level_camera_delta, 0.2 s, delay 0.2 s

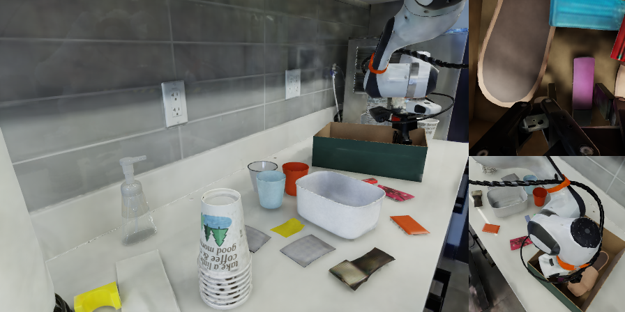R 540 350 912, -2 100 -2, 29 3 96, 42. Camera 373, -1 32 95, 100 4 0

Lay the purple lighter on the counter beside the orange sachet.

R505506506502497498499
